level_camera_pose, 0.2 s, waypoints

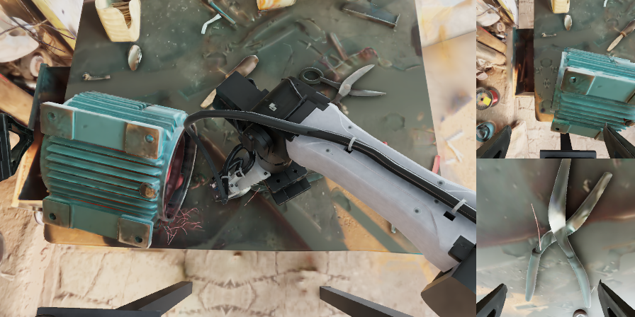R 49 597 150, 3 100 -1, -50 2 87, 92. L -299 353 131, 0 89 46, 100 2 -3, 92. Camera 658, -2 96 28, 100 2 0
R512649288503600499450502587092 L425588283500589546600502497092

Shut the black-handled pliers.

R511649287501600499449501586092
